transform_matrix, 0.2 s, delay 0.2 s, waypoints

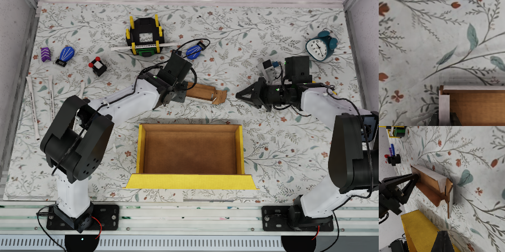R 358 -148 64, 21 80 -56, -13 -54 -83, 0. L 402 58 23, 47 -9 -88, -21 -98 -1, 9. Camera -6 11 867, 31 -1 -95, 1 -100 1
right matrix: 0.968 -0.131 0.214 0.358 -0.250 -0.541 0.803 -0.148 0.011 -0.831 -0.556 0.064; gripper: 0.000
left matrix: 0.856 -0.207 0.474 0.402 -0.188 -0.978 -0.089 0.058 0.483 -0.013 -0.876 0.023; gripper: 0.009

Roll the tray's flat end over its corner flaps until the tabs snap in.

right matrix: 0.969 -0.140 0.206 0.361 -0.249 -0.543 0.802 -0.142 -0.001 -0.828 -0.560 0.043
left matrix: 0.866 -0.210 0.453 0.400 -0.191 -0.978 -0.089 0.058 0.462 -0.009 -0.887 0.020; gripper: 0.001
